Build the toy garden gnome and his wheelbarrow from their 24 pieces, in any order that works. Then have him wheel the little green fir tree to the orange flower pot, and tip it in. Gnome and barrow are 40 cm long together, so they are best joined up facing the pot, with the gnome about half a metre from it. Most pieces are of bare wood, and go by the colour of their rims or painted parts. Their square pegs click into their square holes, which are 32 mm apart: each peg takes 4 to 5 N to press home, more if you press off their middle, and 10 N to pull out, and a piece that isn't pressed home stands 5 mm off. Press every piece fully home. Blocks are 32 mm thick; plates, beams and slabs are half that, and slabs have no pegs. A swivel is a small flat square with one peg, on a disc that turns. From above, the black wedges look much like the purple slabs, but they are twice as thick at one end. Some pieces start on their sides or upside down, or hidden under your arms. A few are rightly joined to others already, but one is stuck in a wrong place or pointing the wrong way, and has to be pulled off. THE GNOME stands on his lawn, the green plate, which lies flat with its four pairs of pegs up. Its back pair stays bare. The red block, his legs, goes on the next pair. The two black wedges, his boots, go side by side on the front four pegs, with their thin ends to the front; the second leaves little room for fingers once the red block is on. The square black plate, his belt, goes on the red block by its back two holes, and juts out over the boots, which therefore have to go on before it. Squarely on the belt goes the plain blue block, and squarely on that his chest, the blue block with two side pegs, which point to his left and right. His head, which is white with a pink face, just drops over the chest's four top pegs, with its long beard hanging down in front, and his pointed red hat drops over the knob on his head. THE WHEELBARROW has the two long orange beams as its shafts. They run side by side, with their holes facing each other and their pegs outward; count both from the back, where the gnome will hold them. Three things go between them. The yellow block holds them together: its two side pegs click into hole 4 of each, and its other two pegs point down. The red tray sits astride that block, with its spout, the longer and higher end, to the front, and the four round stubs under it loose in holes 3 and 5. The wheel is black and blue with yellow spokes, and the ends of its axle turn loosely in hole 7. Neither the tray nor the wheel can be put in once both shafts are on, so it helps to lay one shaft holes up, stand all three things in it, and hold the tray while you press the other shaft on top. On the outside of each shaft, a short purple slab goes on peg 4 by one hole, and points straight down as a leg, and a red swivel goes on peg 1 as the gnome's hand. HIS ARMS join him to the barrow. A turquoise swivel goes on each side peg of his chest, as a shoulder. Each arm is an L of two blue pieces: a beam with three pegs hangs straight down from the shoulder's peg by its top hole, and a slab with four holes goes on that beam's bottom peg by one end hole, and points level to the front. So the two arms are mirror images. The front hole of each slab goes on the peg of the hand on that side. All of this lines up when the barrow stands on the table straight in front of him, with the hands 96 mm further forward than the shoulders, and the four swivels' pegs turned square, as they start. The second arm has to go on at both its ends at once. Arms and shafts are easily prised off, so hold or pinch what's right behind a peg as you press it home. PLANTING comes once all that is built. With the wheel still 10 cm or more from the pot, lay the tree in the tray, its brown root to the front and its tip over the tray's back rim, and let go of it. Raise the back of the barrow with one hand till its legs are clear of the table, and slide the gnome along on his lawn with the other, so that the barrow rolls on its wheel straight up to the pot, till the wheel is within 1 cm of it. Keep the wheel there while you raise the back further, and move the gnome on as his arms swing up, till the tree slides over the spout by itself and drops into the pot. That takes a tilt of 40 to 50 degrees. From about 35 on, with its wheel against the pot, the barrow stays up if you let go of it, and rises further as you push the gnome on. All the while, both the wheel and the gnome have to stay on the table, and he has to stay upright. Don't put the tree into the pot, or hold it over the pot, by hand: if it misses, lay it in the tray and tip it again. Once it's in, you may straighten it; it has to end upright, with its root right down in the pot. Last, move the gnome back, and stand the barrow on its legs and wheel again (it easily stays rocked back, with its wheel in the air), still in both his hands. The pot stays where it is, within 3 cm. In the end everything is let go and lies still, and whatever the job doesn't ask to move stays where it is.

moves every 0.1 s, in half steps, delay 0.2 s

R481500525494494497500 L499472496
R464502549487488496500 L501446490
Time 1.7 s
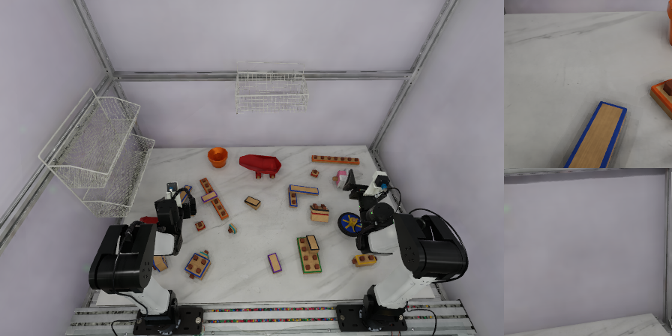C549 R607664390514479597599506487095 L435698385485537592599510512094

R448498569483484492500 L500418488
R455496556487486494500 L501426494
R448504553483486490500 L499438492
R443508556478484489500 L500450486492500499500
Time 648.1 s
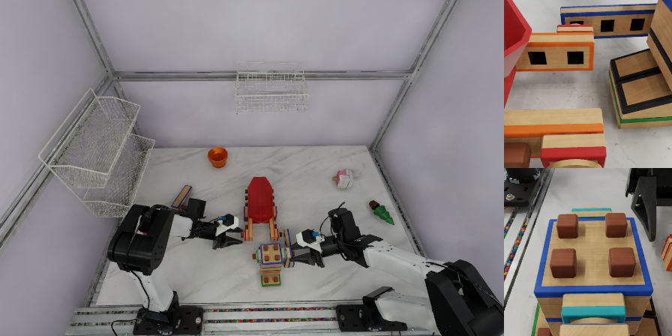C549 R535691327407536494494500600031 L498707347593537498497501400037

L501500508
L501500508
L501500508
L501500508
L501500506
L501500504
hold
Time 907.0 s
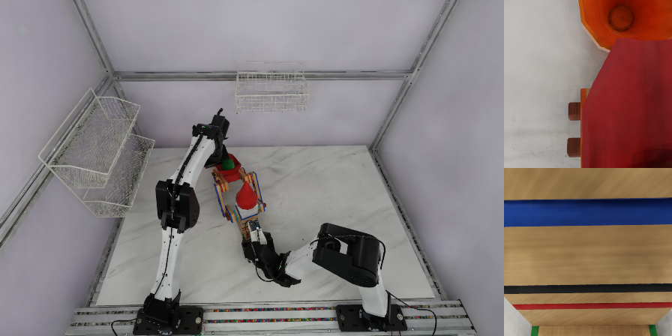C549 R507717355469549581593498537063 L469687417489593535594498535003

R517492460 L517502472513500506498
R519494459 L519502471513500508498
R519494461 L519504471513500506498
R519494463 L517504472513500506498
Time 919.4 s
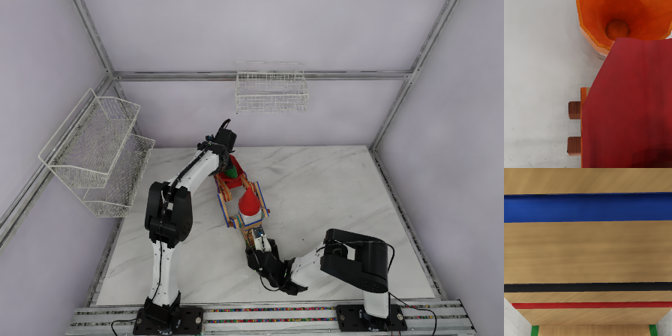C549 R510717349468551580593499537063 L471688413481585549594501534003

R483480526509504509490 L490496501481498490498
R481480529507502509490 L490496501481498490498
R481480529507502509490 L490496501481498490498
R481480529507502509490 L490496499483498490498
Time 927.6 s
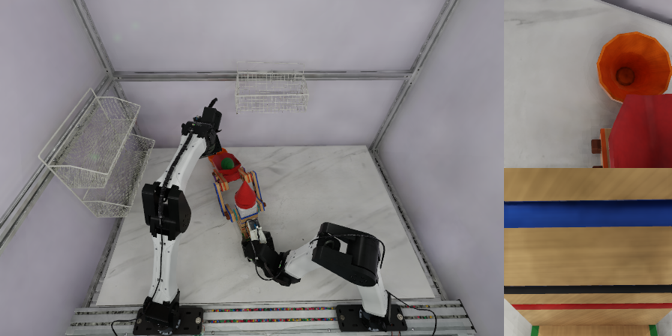C549 R506717356468549581593498537063 L462672420482583553594499534016

R492496515 L496460486506498503500
R492498515 L495464489506498503500
R492498515 L496470488504498503500
R492496517 L497474490504498503500
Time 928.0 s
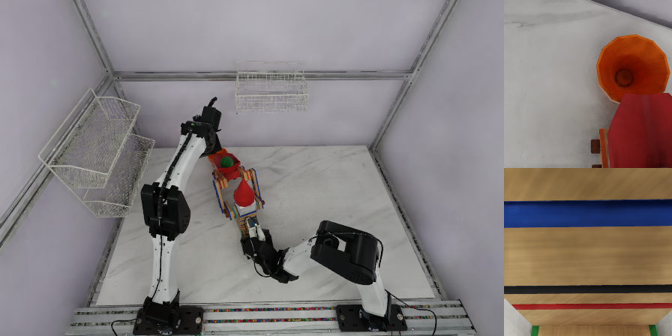C549 R505717358469549581593498537063 L462671420482582554594499534016

R490496517 L497474490504498503500
R490496517 L497474490504498503500
R490498517 L497474490504498503500
R493496511 L497474490504498503500
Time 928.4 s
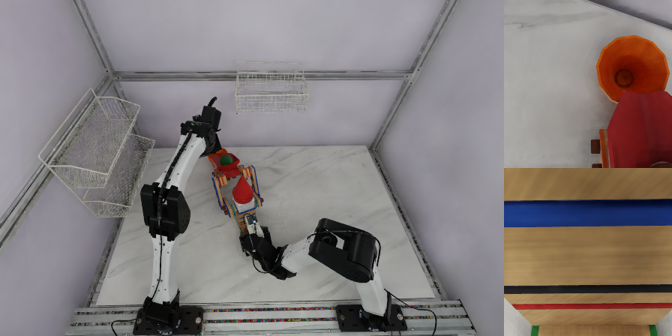C549 R504717361469549581593498537063 L461670420482582554594499534016

R493496511 L497476490
R493498511 L497484492
R493496509 L499496494
R495500507 L499506496
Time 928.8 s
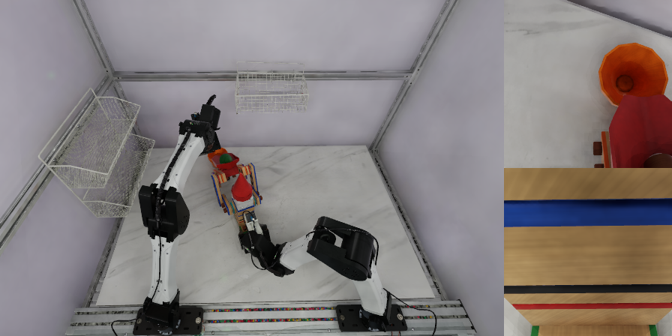C549 R503717363469549581593498537063 L461667420480580556594499535016

R497502504 L501508496
R496502502 L501508496
R496502501 L501508496
L501508496
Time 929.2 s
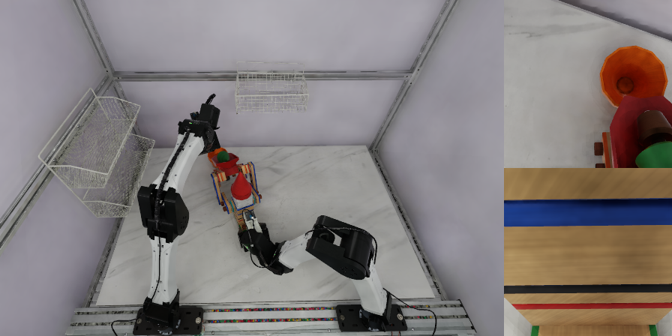C549 R503717365469549581593498537063 L460666420480580556594499535016

L501508496
L501508496
L499508496
L499508496
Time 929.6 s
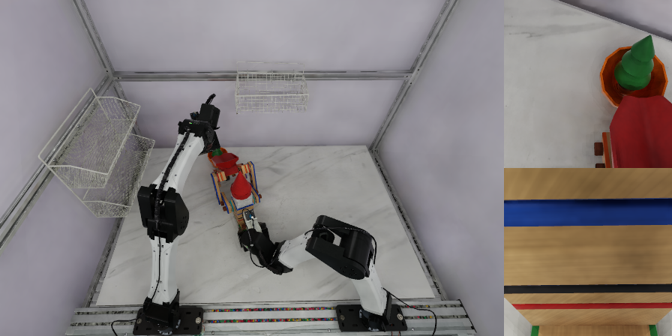C549 R503717365469549581593498537063 L460666420480580556594499535016

L500506498
L502504498
hold
hold
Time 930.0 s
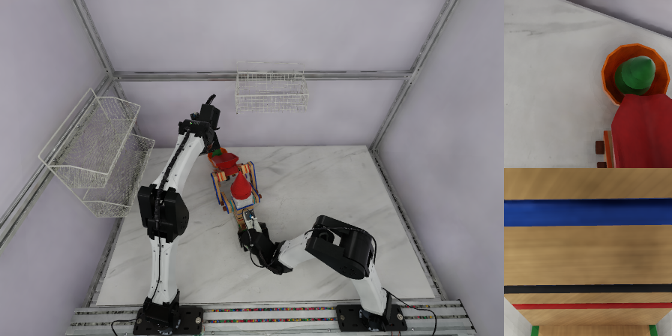C549 R503717365469549581593498537063 L460667419480581556594499535016

hold
hold
hold
hold
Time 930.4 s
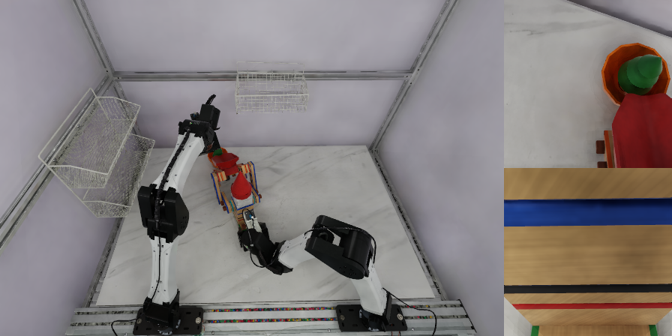C549 R502717365469549581593498537063 L460667419480581556594499535016

hold
R499502492
R498500484498498500490
R501500478
R507502473
R512502470
R515502464
R517502460
R519504457497498494490
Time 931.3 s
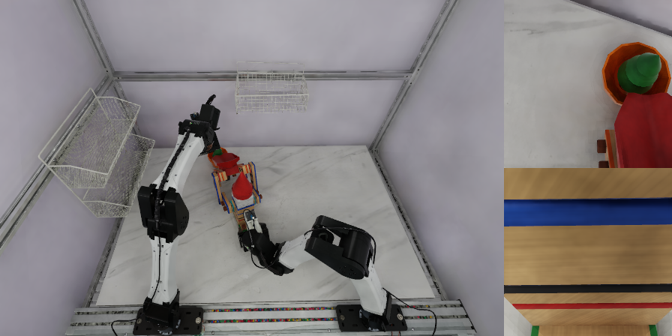C549 R503717364468548582593500537063 L460667419480581555594500535016

R519504457495498495490
R519504459495498493490
R517504463495498493490
R517504463495498493490
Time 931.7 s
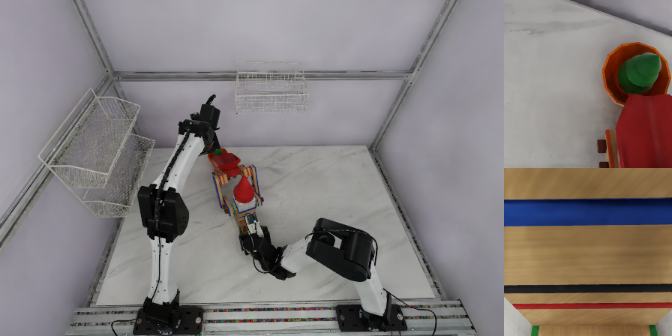C549 R504717361467547582593501537063 L460667419480581555594500535016

R517504463495498493490
R516504466495498493490
R516504468497498492490
R516504470497498492490
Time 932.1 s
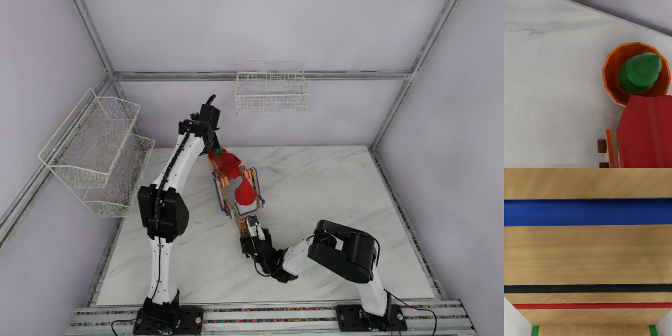C549 R504717359467547582593501537063 L460667419480581555594500535016

R515504472497498492490
R513504474495498493490
R513504478495498493490
R513504478495498493490
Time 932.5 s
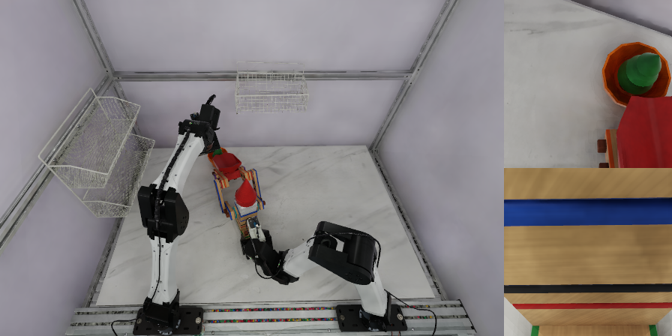C549 R505717358467547582593501536063 L460667419480581555594500535016

R513504478495498493490
R513504478495498493490
R513504478495498493490
R512504480497498492490
R507502489497498494490
R503502496
